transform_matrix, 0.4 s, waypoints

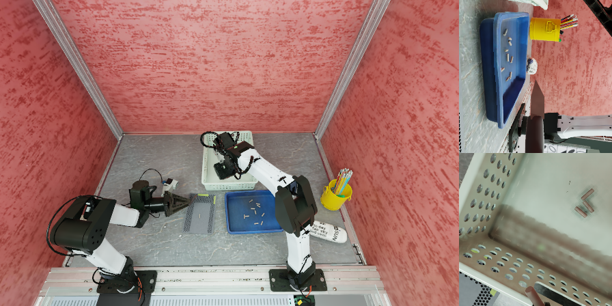R 380 -38 134, 29 24 -93, 49 -87 -7, 5. L 258 106 105, 13 -98 -14, 3 -13 99, 10. Camera -133 -58 888, 64 -1 -77, -1 -100 0
right matrix: 0.823 0.487 0.291 0.380 0.431 -0.871 0.237 -0.038 0.369 -0.070 -0.927 0.134; gripper: 0.005
left matrix: 0.991 0.031 0.129 0.258 0.132 -0.134 -0.982 0.106 -0.014 0.991 -0.137 0.105; gripper: 0.010

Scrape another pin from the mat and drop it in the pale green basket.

right matrix: 0.933 0.243 0.264 0.419 0.201 -0.963 0.177 -0.051 0.298 -0.112 -0.948 0.088; gripper: 0.000
left matrix: 0.958 0.060 0.280 0.285 0.285 -0.131 -0.950 0.150 -0.020 0.990 -0.142 0.103; gripper: 0.000
